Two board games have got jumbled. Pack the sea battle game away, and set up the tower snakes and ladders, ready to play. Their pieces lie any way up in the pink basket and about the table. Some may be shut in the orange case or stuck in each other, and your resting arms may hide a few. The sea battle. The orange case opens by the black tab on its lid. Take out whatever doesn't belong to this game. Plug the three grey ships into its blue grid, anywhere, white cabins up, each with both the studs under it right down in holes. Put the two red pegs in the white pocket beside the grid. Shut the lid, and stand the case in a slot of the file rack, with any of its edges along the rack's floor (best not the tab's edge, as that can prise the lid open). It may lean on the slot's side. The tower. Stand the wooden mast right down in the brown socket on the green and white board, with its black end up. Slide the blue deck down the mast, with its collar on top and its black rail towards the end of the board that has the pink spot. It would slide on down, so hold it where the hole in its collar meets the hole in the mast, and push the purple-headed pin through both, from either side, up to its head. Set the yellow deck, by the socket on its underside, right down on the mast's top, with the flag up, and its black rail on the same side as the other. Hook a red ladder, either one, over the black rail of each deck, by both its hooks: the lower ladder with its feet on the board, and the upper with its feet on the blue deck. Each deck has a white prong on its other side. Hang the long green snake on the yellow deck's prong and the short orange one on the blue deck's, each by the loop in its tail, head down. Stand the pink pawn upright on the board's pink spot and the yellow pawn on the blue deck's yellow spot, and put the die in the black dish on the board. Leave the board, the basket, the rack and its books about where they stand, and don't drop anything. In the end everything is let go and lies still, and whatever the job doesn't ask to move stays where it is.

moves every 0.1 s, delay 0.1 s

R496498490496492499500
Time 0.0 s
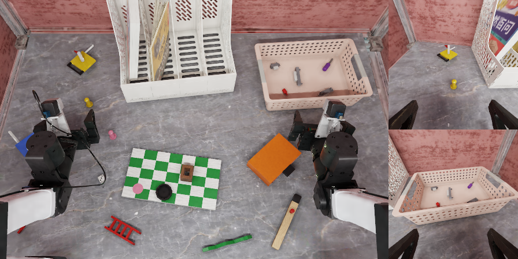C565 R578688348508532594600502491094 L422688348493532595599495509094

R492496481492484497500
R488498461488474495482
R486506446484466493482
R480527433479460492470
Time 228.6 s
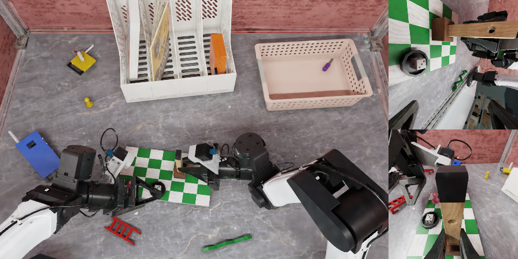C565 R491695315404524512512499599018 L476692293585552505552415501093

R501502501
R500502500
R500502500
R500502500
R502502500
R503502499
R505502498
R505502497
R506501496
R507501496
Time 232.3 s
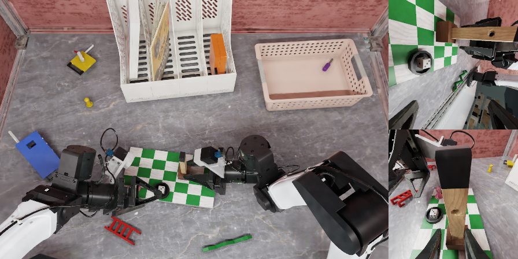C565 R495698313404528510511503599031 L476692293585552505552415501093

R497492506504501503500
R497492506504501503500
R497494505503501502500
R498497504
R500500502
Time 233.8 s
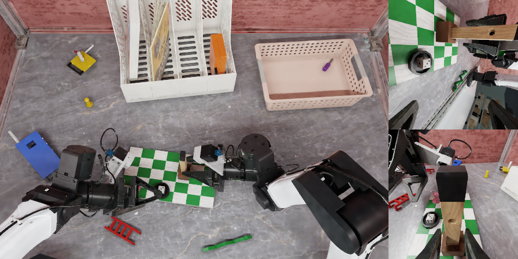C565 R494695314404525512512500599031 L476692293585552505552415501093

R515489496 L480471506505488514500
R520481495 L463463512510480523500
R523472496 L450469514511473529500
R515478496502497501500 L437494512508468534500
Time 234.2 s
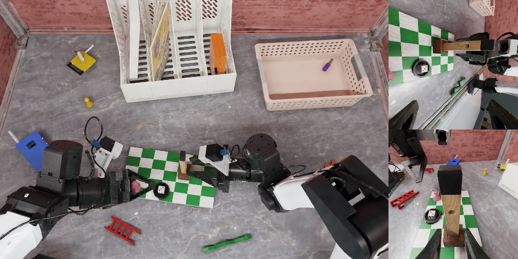C565 R499691315404525514515501599031 L470677299575560528563423495093

R508490493500496500500 L430512512506465536500
R503500492499496499500 L425523515507463537494
R502501493499497499500 L423524519510463537494
R502499495 L421527522513463537492
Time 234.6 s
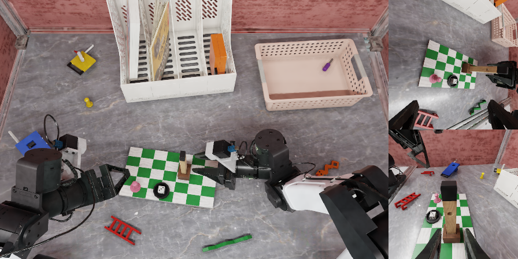C565 R501689314404525513514501599031 L451679303540574555584446512089

R502498495 L419531522514463537495
R501497496 L419530525516463537495
R501496498 L420525528519464536500
R501496500 L429518528519468532500
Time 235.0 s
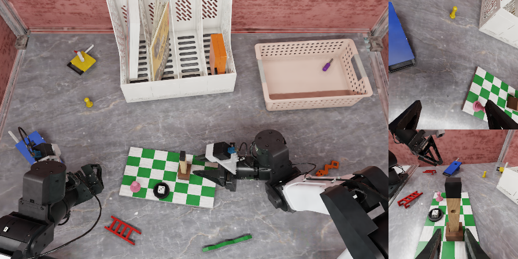C565 R501689313404526511512501599031 L429691309493573568590475537084

R501498500 L437512526518472529500
L450501523518479524500
L461494521517483520500
L469490517516486516500
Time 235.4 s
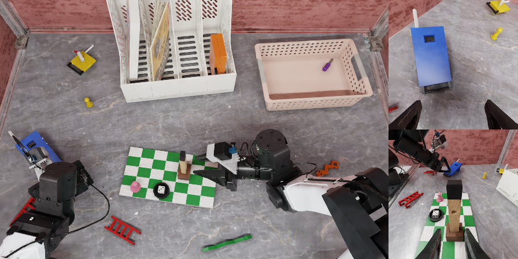C565 R501689313404525511512500599031 L414700314461562568584493554084

L474490515514488513500
L476492510512490512500
L478494508510491511500
L480494507509492510500
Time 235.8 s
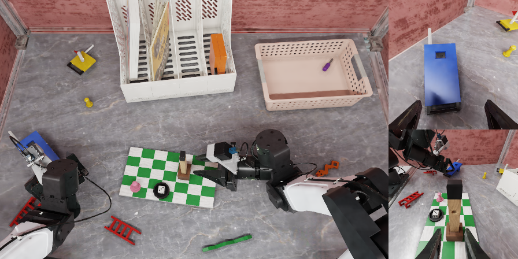C565 R501689313404525511512500599031 L408701318449552569579497561084

L482495506508492509500
L482496504507492509500
L483497503506492509500
L486496500505493507500
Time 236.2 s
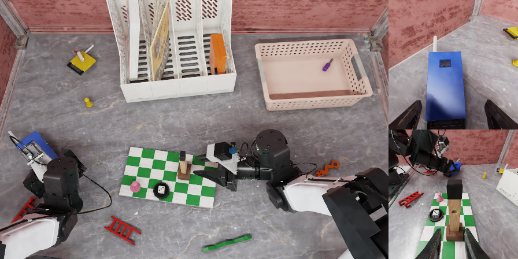C565 R501689313404525511512501599031 L404702321442546567576500565084

L490494498505495505500
L493493497504496504500
L494496495502497504500
L494500493500497503500
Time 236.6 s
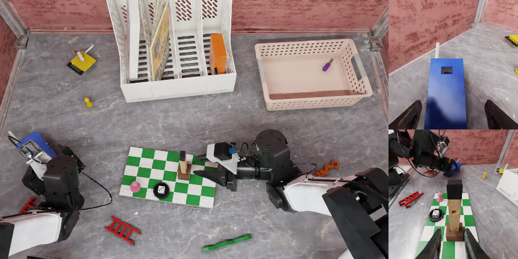C565 R501689313404525511512501599031 L403700322440541568574498567084

L495501492499497503500
L496501493499498502500
L497501496
L499500498
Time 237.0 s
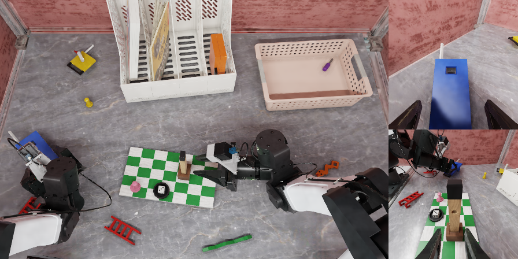C565 R501689313404525511512501599031 L402701320437540567573500568084

hold
hold
hold
L494503507
L487506513500501500500
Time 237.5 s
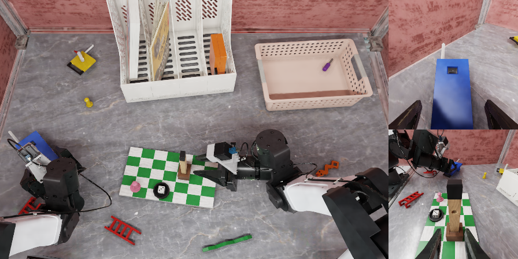C565 R501689313404525511512500599031 L401701320436540566572500569084

L485509518
L489505524503504499500
L493499529506505499500
L493501527504505499500
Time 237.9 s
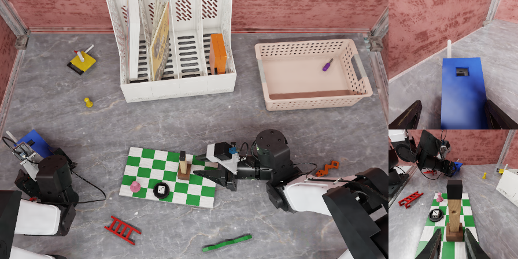C565 R501689313404525511512500599031 L395705323434540563570502571084

L498501520502505499500
L502501514500505499500
L505502509500505499500
L505502508500504499500
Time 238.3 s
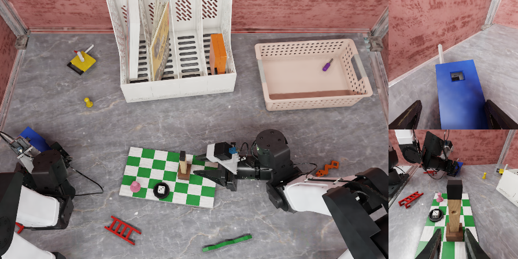C565 R501689313404525511512500599031 L393705326435539565571501571084

L504502507500504499500
L504502507500504498500
L504502506500503499500
L503501504
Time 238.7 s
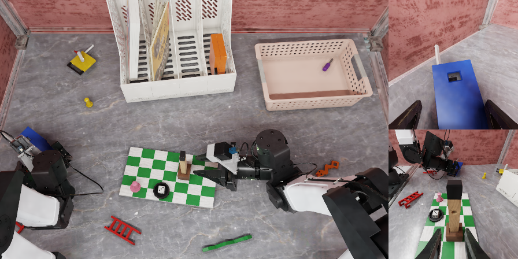C565 R501689313404525511512500599031 L394705327437539566572501569084

L501501502
L501499501
hold
hold
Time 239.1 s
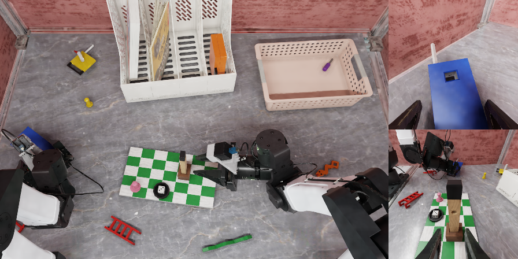C565 R501689313404525511512500599031 L394705328437540567573501568083

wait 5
L498500501500497500508
L497501501500495500508
L496502502499493500509
L497505499498491499500
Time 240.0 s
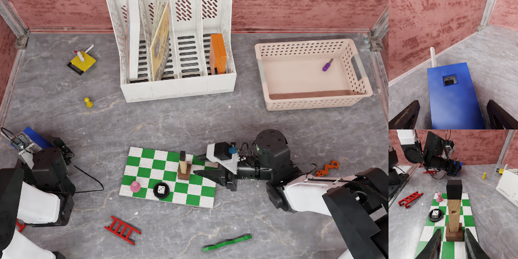C565 R501689313404525511512500599031 L393704330436538566572500570091

L496506498497490499500
L496508497497488499500
L495509497497488499500
L495509496497488499500
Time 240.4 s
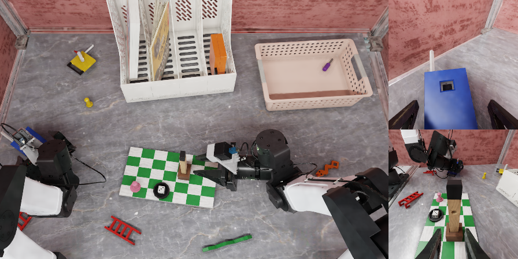C565 R501689313404525511512500599031 L393704332431538561566499575092

L495507494497491500500
L496506492497493500500
L498506491496495500500
L498506493497496500500
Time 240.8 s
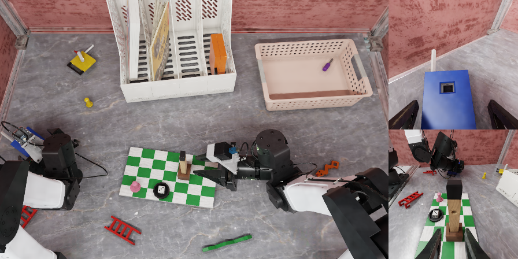C565 R501689313404525511512500599031 L392705332427539557561499579092

L499505494497497500500
L499504495498498500500
L499503496
L499502497
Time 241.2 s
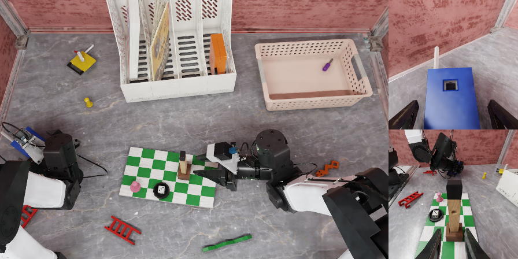C565 R501689313404525511512500599031 L392706331426540555560500580092

L500501498
hold
hold
hold
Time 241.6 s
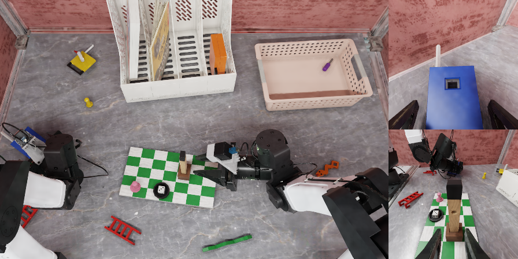C565 R501689313404525511512500599031 L392706331426540554559501580092

L500500500500500500460
L500500500500500500460
L500500500500500500460
L500500500500500500460
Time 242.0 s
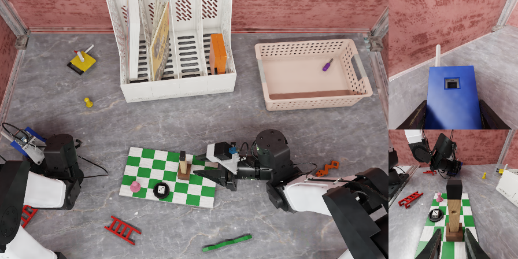C565 R501689313404525511512500599031 L392706331426540554559501580065

L500500500500500500460
L500500500500500500460
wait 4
R502482505508497500500 L500487501500501501490
R505465510517494500500 L501473501
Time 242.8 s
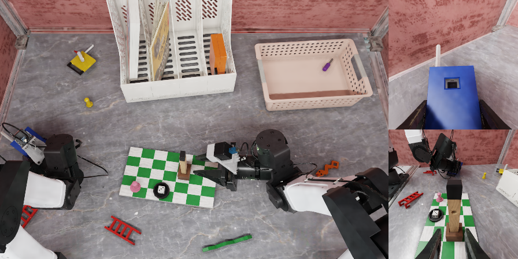C565 R501689313404525511512500599031 L392706330426540554559501580065

R510443521530491501506 L513452503502512507490
R513432529538488501506 L526433507506523513490
R515436531541486500508 L540430508507533518490
R514445529540485498505 L547434507507538522490
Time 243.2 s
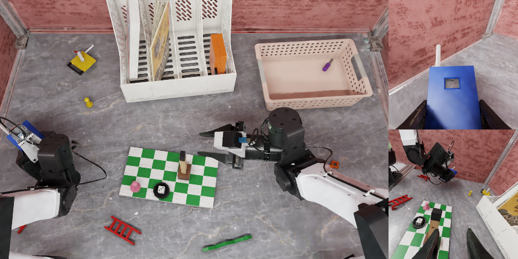C565 R505666324402517514507462592038 L398691330433533566571505570065

R509454526539485498506 L552436510508541523490
R505458525539485498500 L557434511510543524490
R495471521534486498500 L561433512512544525490
R488482519529488498500 L565435510513545525490
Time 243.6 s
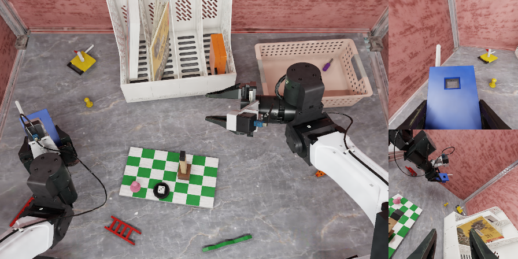C565 R506647334401512510497425566044 L413675331458518589590518539065

R489496510517491498500 L568442507512545526490
R493503504507494498500 L570446505512545526490
R497507499501496499500 L573447504512546525490
R497506499498496499500 L575443504514547525490
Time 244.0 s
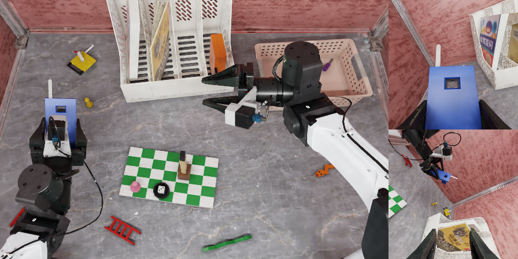C565 R505644338401512507493415552044 L430665332494510599593538502065

R497506500498497499500 L576439502517548524490
R497506500497497499500 L577438499518549523490
R498505500497498500500 L577444497518549523490
R498503499 L577451495517548523490
